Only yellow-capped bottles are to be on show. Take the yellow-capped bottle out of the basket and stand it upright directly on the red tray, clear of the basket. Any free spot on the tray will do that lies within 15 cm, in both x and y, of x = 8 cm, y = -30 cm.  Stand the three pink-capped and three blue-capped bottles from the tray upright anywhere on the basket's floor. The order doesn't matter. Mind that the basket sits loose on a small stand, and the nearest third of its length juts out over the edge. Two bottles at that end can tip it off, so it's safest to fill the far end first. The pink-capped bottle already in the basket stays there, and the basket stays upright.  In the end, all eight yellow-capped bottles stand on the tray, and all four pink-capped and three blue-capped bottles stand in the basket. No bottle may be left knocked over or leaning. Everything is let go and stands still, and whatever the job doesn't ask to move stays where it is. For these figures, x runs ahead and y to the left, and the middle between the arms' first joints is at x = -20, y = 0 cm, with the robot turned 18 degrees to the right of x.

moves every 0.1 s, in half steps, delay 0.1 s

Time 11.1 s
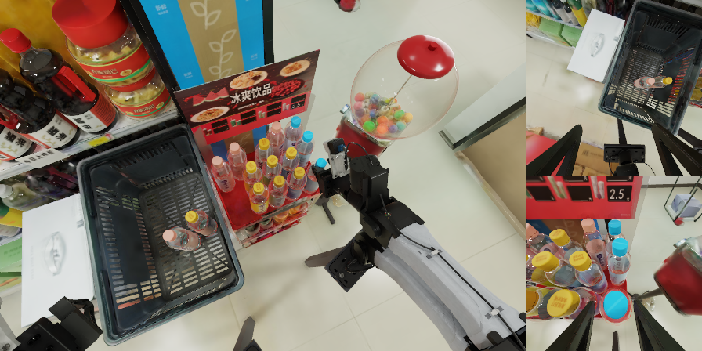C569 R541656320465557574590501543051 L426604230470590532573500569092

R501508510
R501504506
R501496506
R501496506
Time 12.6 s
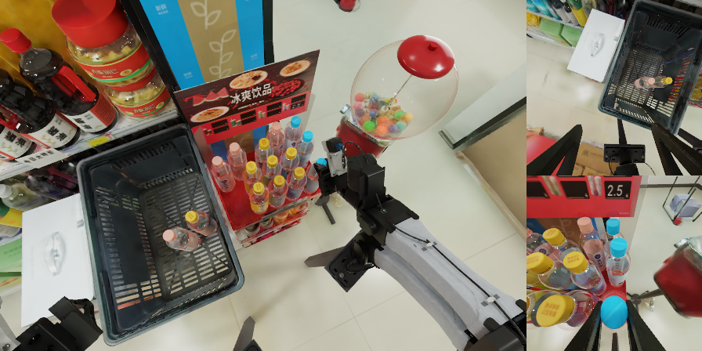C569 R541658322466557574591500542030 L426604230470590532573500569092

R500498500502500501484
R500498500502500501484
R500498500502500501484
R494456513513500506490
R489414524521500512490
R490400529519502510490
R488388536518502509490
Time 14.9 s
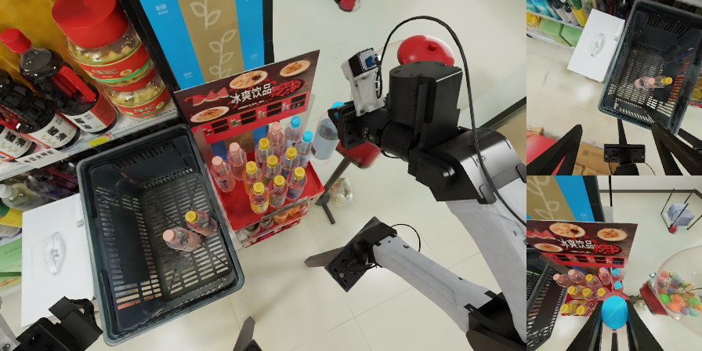C569 R536600326464559572589499545028 L426604230470590532573500569092

R442402476518476512490
R424408469514470512490
R447416479516478513490
R446418476516478515490
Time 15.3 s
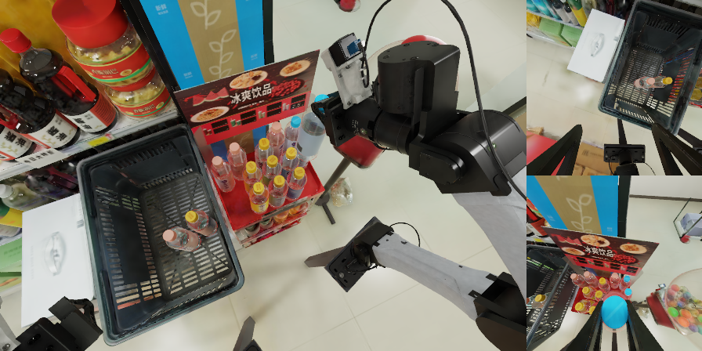C569 R525594323454558568582499557028 L426604230470590532573500569092

R437418472516476515490
R421414467515470517490
R442418476515478517490
R442420476514480519490
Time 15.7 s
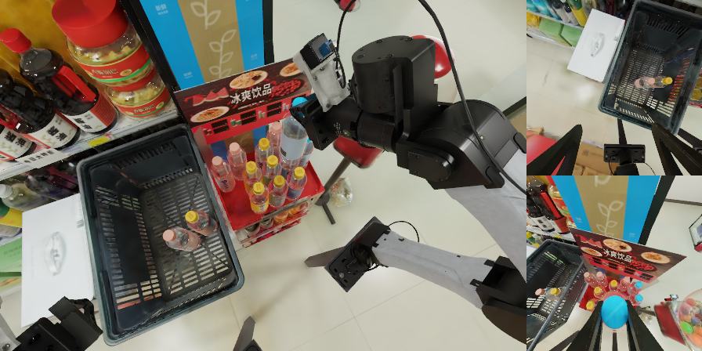C569 R515592320446558560574499567028 L426604230470590532573500569092

R432418472516478520490
R418416468514472522490
R438418474513480520490
R438420474513480520490
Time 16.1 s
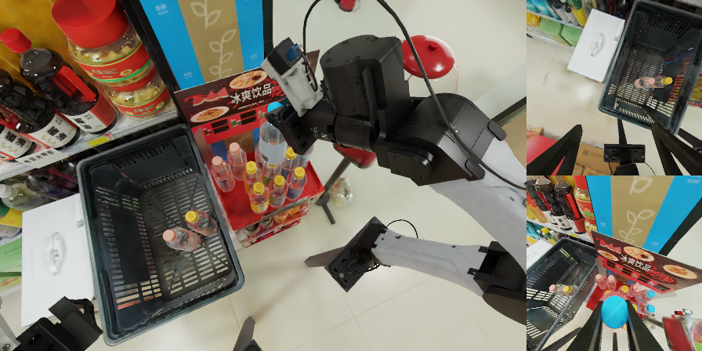C569 R503591316438558553565499576028 L426604230470590532573500569092

R430416468513478520490
R419414466512476522490
R437418472510482521490
R437418472510484521490
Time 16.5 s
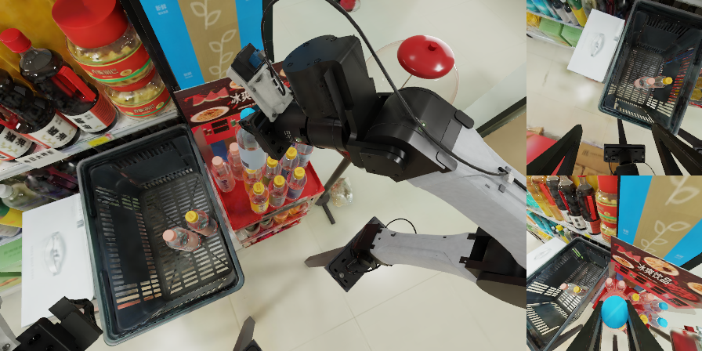C569 R491590312432558546555499583028 L426604230470590532573500569092

R431416471509482523490
R418414468511480524490
R437416475509484523490
R439418472509484523490
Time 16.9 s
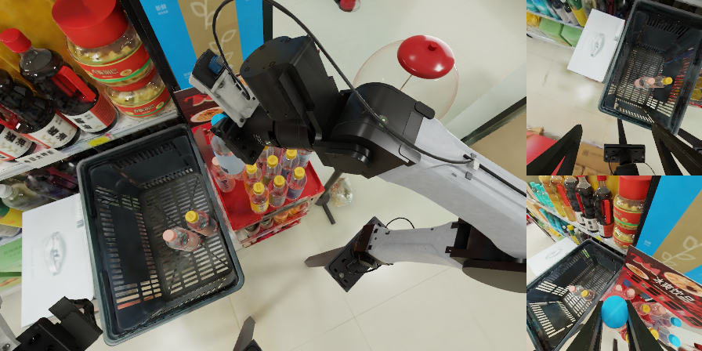C569 R479589308428558539547499588028 L426604230470590532573500569092

R433416470508484524490
R419414466508482524490
R435416471506486523490
R437422472506488523490
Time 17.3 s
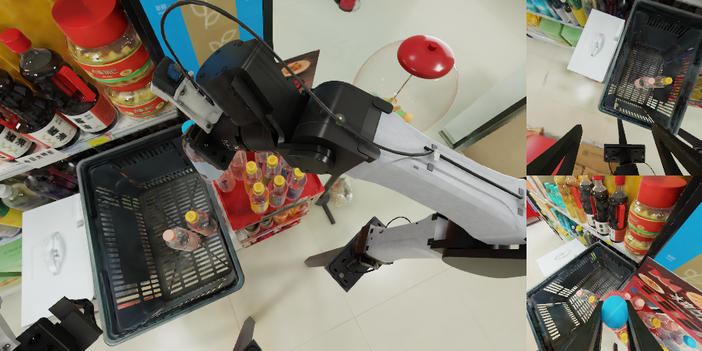C569 R468588305425558533540499592028 L426604230470590532573500569092

R433424470506486523490
R420424469507486526490
R438426474505488525490
R446444476504490522490
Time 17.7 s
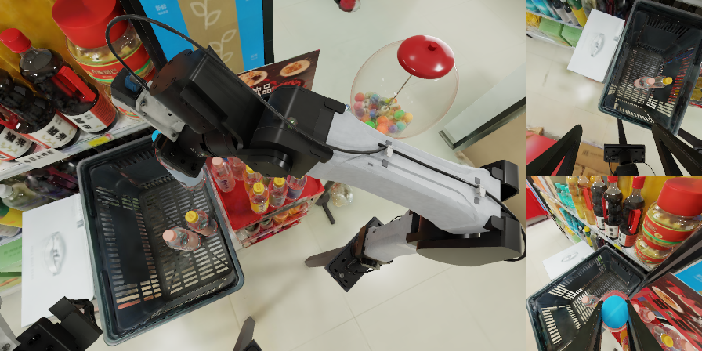C569 R456590301423557528534499594028 L426604230470590532573500569092

R448456477504490519490
R439466476504490519490
R453462481502492518490
R454466482504492519490
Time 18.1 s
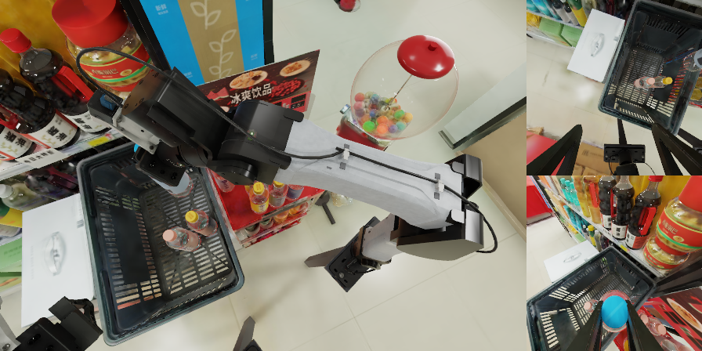C569 R447596299422558525530499595028 L426604230470590532573500569092

R452470482504492522490
R443484477503492521490
R458498477501492513490
R459516478500492507490
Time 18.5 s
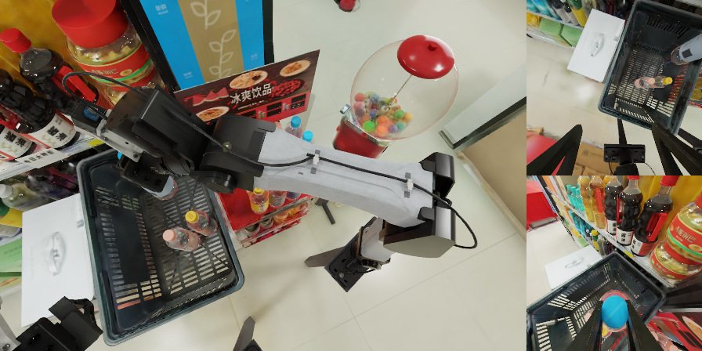C569 R439599297419554523527499596028 L426604230470590532573500569092

R456516480499492512490
R447512479502492516490
R457498478502492516490
R459504478501494513490
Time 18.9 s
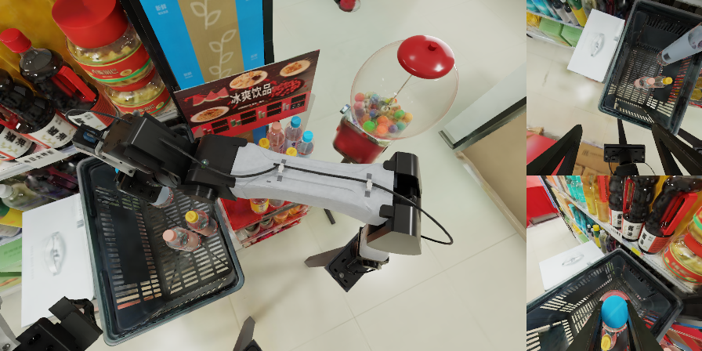C569 R432610295419555521525499597028 L426604230470590532573500569092

R455506477501492513490
R448512477502492516490
R458504480501494513490
R458508480499494512490
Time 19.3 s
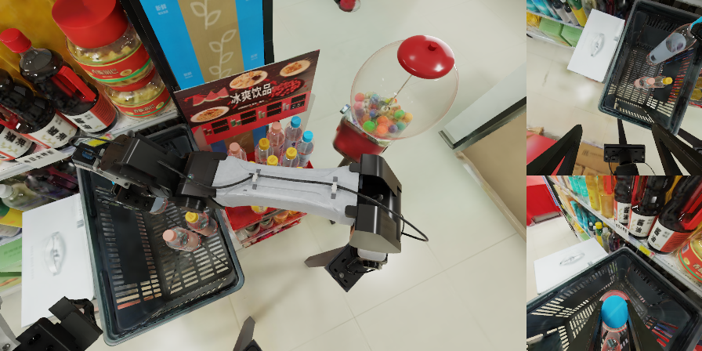C569 R425620293419555519522499597028 L426604230470590532573500569092

R453508481500494514490
R444510480501494517490
R457500481500494514490
R456504480500494514490
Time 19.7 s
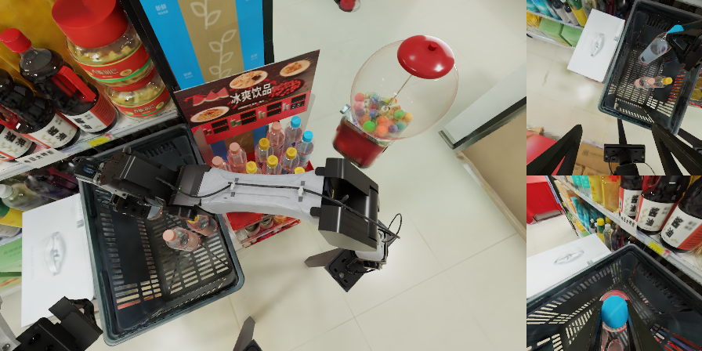C569 R419631291418555517520499598028 L426604230470590532573500569092

R446500481502494518490
R437498482501494520490
R450510481500494514490
R456510483500494514490
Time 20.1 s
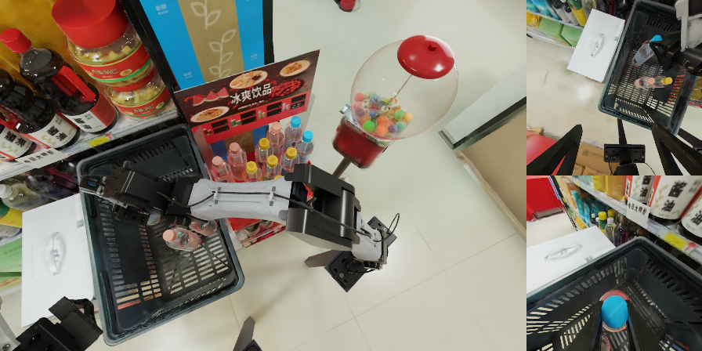C569 R413644289418556516519499598028 L426604230470590532573500569092

R458498487502496518490
R466474490501496520490
R479488488501496513490
R485500490499496509490
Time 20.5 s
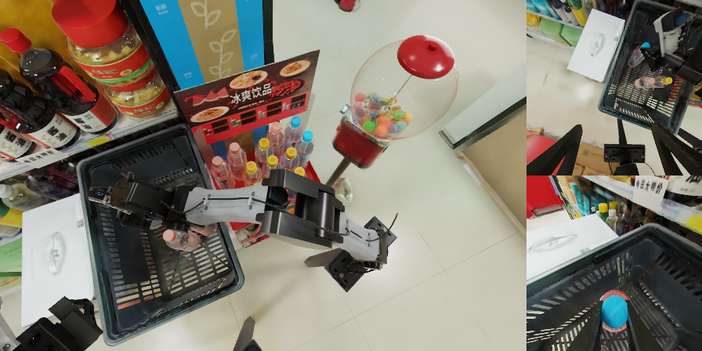C569 R410653289418555515518499598028 L426604230470590532573500569092

R488506489498496506490
R488506489498496506490
R485486490499496509490
R482474491499498512490
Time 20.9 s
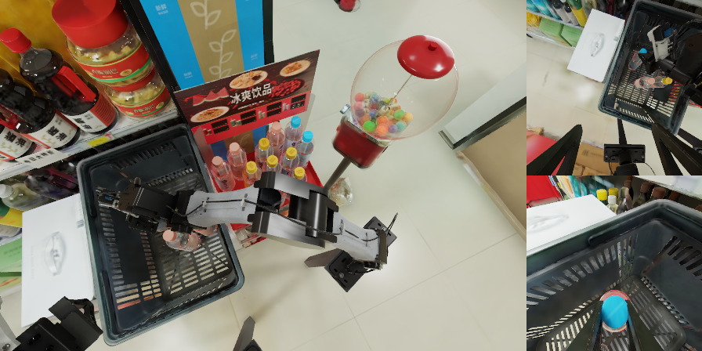C569 R411662288420559515518499598028 L426604230470590532573500569092

R486476493499498509490
R487482491500498507490
R488488489498496506490
R489494491499496504490
R492500490
R492504490499498502490
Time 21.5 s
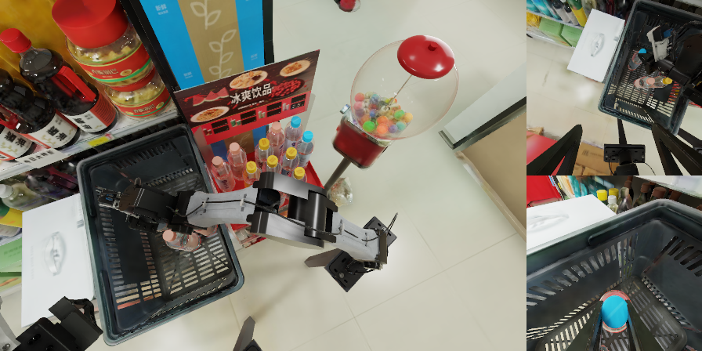C569 R411662288420558515518499598028 L426604230470590532573500569092

R492506490
R492506490
R492504490
R492504490
R494504491
R492504490
R494506491
R494504491
R494504491
R494504491
R494504491
R494504491
R494504491
R493504493
R494504494
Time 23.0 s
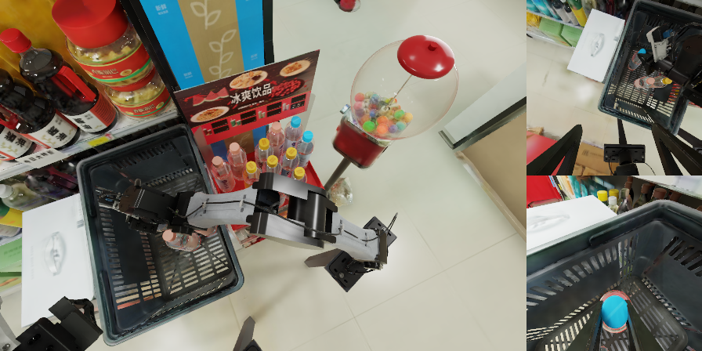C569 R411662288420558515518499598028 L426604230470590532573500569092

R495504497
R495504497
R495504497
R496504495
R495504497
R495504497
R496504495
R496502495
R496504495
R498504496
R497504498
R496498495499496502522
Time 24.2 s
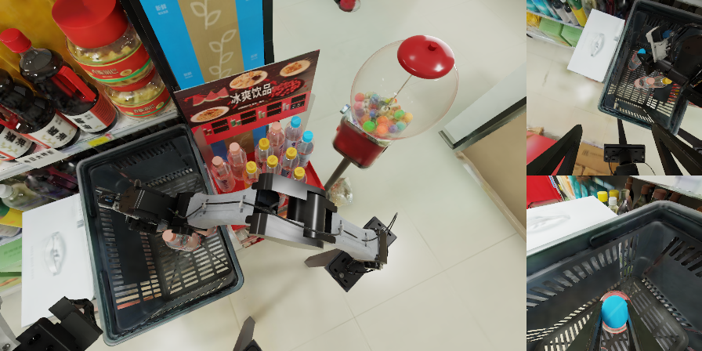C569 R411662288419557515518499598028 L426604230470590532573500569092

R494492494499496502522
R497482493499496502516
R499468494501496503500
R512452493
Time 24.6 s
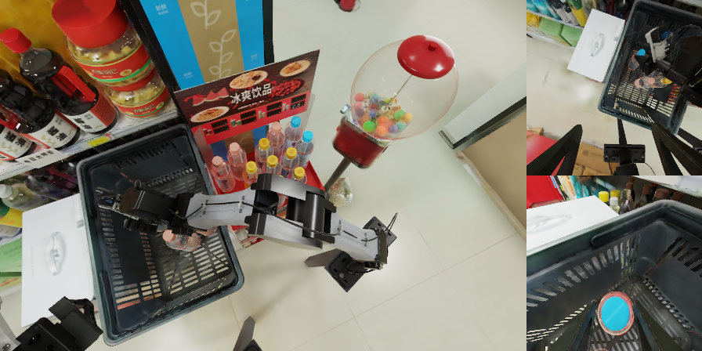C569 R410663287419557514517499599049 L426604230470590532573500569092

R525434490
R556412492
R579388497501500503500
R587392510501504503500
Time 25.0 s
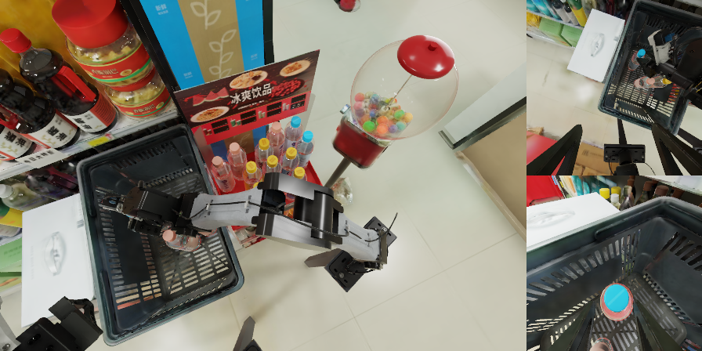C569 R416660286421559513516500599050 L426604230470590532573500569092

R587408524499506504500
R590436531500508500500
R569462529499508497500
R569466536499510497500
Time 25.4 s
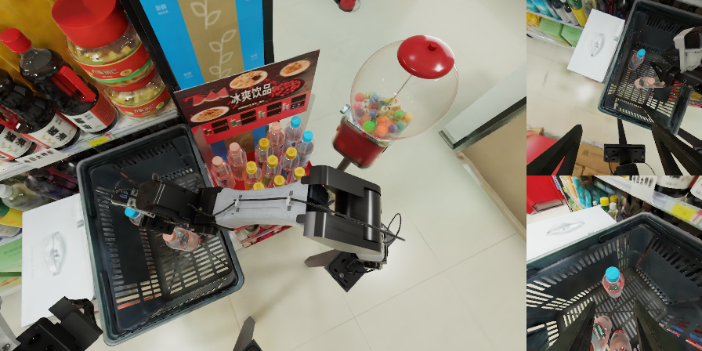C569 R427649286420559514518500598050 L426604230470590532573500569092

R577464539499512497500
R592460546499514497500
R568458538500512500500
R570460539500512500500
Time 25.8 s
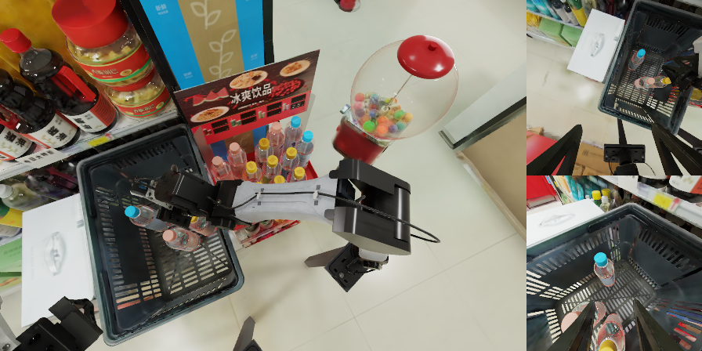C569 R438647291423561518522500598050 L426604230470590532573500569092

R580468539499514497500
R594472546498516496500
R571468538500514500500
R571468535500514500500
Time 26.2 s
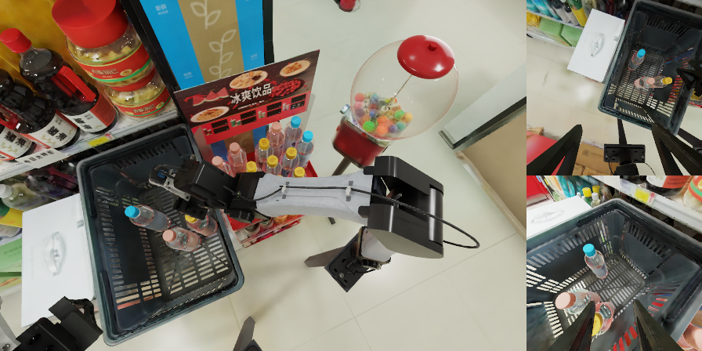C569 R448644295425563522528500596050 L426604230470590532573500569092

R582476535499514497500
R597478542498518496500
R574476537498514499500
R573478531498514499500
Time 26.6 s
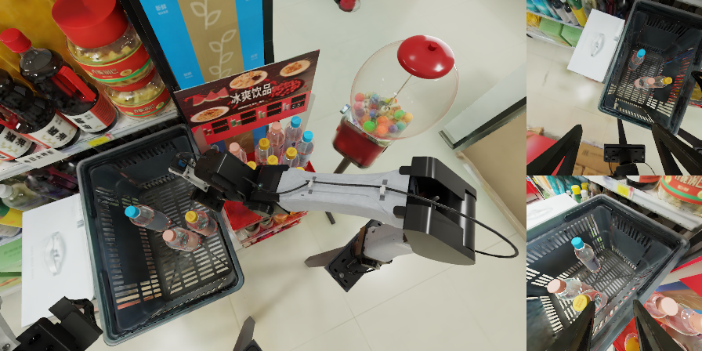C569 R459642300428565526534500594050 L426604230470590532573500569092

R582488532499516497500
R597490538498518496500
R574484530498516499500
R575486528498516499500
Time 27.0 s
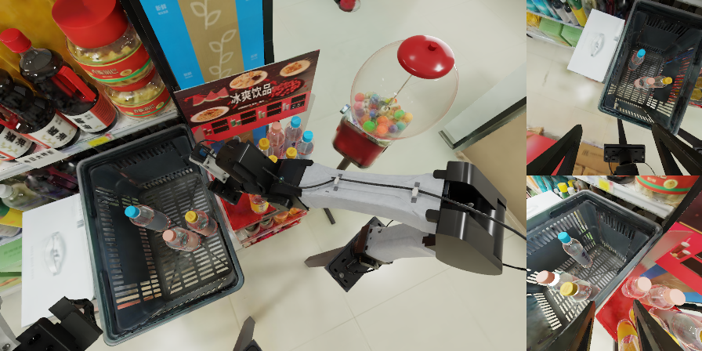C569 R470641305432566531541500591050 L426604230470590532573500569092

R582492528498518496500
R599494535498522496500
R573490527498516499500
R573492524498516499500
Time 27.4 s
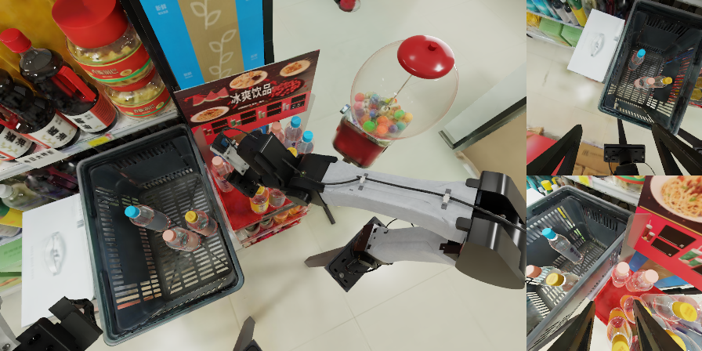C569 R481640310436568536549500587050 L426604230470590532573500569092

R582496525498520496500
R597498528496522495500
R574494523498518499500
R574494523498518499500
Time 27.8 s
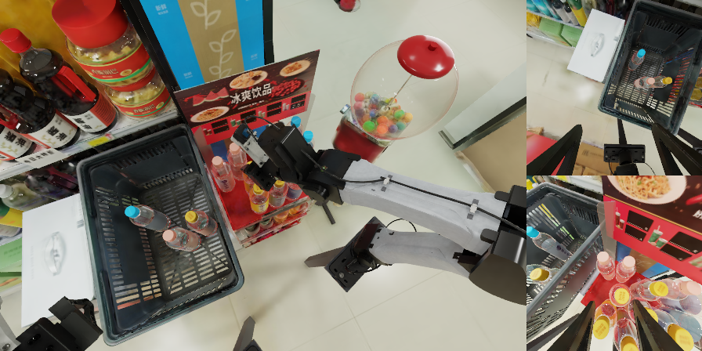C569 R492640315441569542558500581050 L426604230470590532573500569092

R582502521498522496500
R596502525498526496500
R572498519499518497500
R573500520497520498500
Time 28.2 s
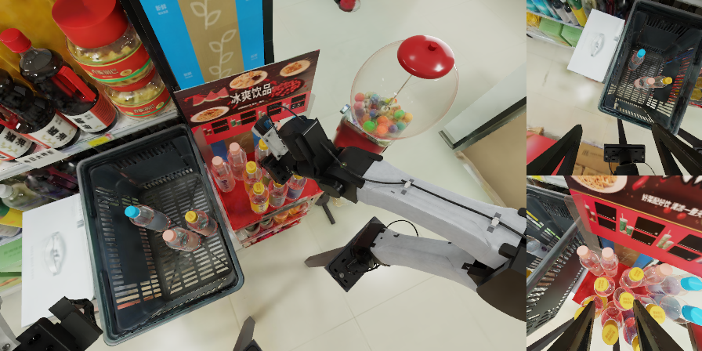C569 R503639319447570547567500574050 L426604230470590532573500569092

R582504521498524496500
R594504524498530496500
R569500515498520499500
R570506518497522498500
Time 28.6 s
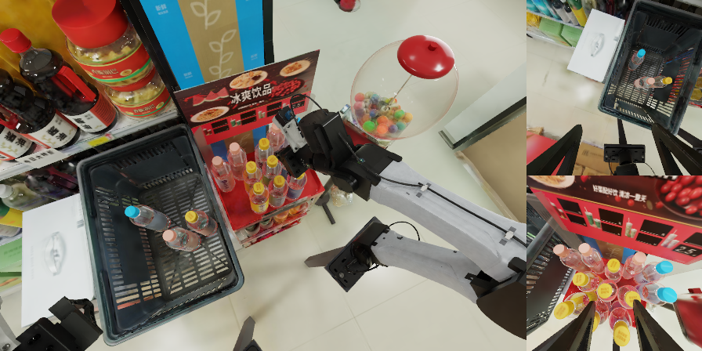C569 R514639324454572553576500565050 L426604230470590532573500569092

R579512521497526498500
R587514524495530497500
R578520523497528498500
R564524523498522499500
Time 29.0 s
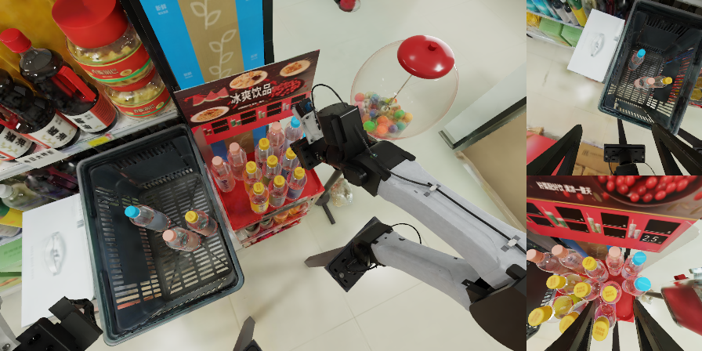C569 R525640329463573558585500553050 L426604230470590532573500569092

R553526521498518499500
R544522517498516499500
R536522512497512498500
R530518505498510499500
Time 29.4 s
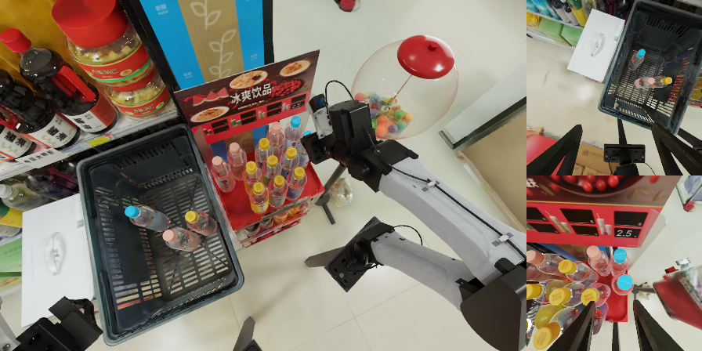C569 R532643334470573562590500544050 L426604230470590532573500569092

R523518505498506499500
R517520504
R515522503
R513522502498504499500
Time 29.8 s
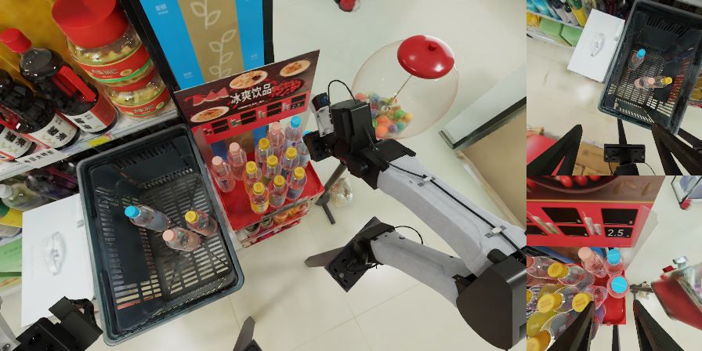C569 R534645336472573563591500541050 L426604230470590532573500569092

R513522502
R513520502
R514516497
R515510496
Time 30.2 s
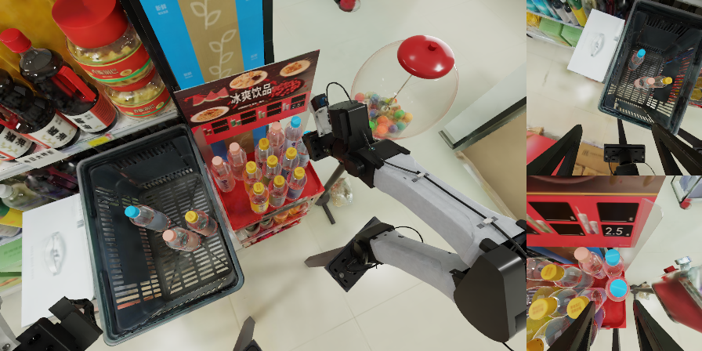C569 R534647338472573563591501541050 L426604230470590532573500569092

R514508493
R513508494
R513506494
R513506494
R514506493
R514506493
R513506494
R513506494
R514506493
R514506493
R513506494
R513506494
R513506494
R514506493
R514506493
R511502495
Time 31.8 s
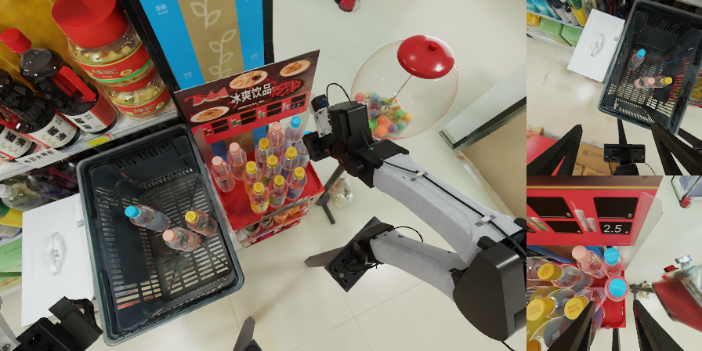C569 R534648338472573562592501540050 L426604230470590532573500569092

R509500497
R509500497
R509500497
R509500497
R508500496
R506500494
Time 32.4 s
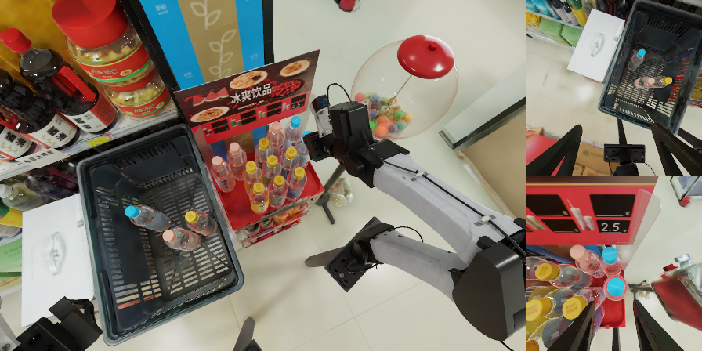C569 R535649338473573562592501539050 L426604230470590532573500569092

R503498495
R502496497
R502496497
R499508504
R496520514
R494530520
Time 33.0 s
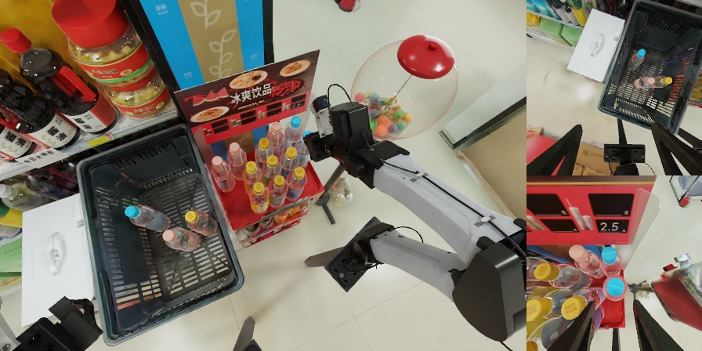C569 R535649338473572563592501539050 L426604230470590532573500569092

R496538514
R497532512
R498526511
R499522509
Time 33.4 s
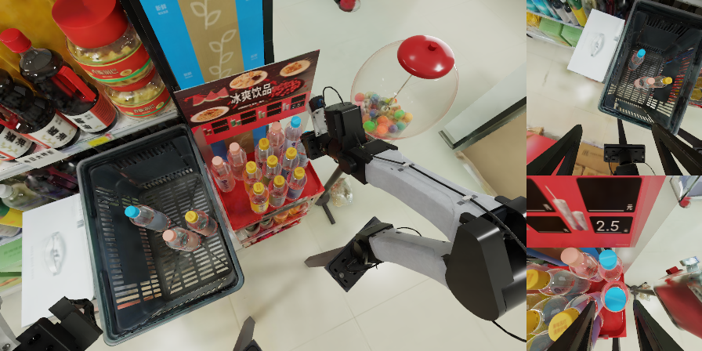C569 R533654342473572563592501539050 L426604230470590532573500569092

R501516503
R501516503
R499516504
R498520506
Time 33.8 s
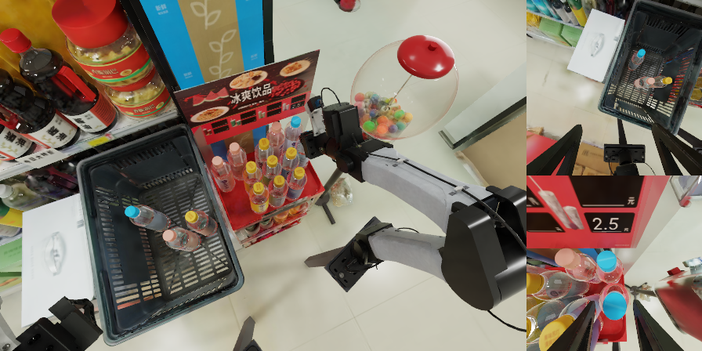C569 R533656343473572563592501539050 L426604230470590532573500569092

R498518503
R499514502
R500508500
R501506498
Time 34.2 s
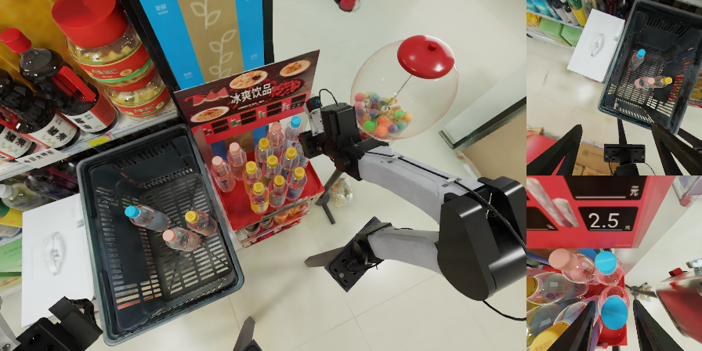C569 R533657344473573563592501539050 L426604230470590532573500569092

R501504498
R501504498
R501504498
R501504498
R501504498
R501504498
R501504498
R499504497
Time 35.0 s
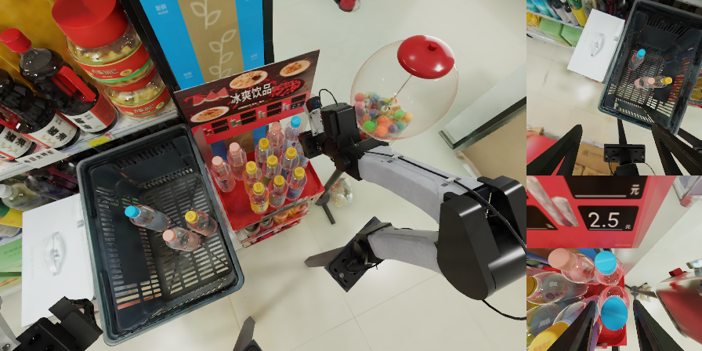C569 R533658344473573563592500539050 L426604230470590532573500569092

hold
hold
hold
hold
R500500500500500500462
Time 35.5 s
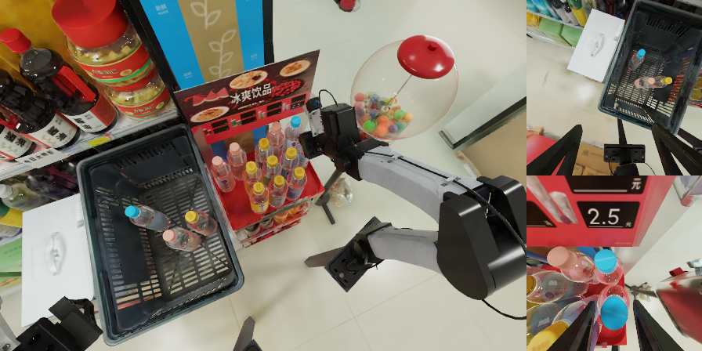C569 R533658344473573563592500539050 L426604230470590532573500569092

R500500500500502500462
R500500500500502500482
R500500500500502500485
R500500500500502500485
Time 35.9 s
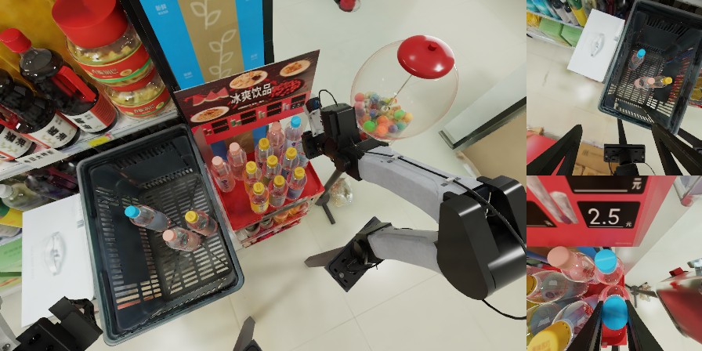C569 R533658344473573562592500540028 L426604230470590532573500569092

R500500500500502500485
R493462514509500504490
R487426530521500509490
R486404524521500509490
R485382516522498510490
R493352514525500509490
R489360524528502512490
R495344526530504513490
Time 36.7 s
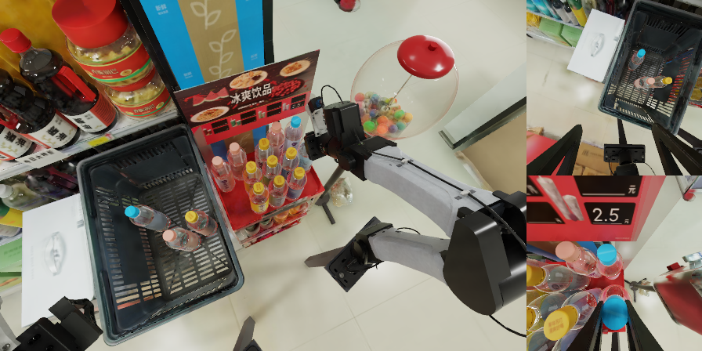C569 R534653340474576560592500540028 L426604230470590532573500569092

R506324523528506512490
R507346522527506510490
R511324527531508511490
R508354527528508512490
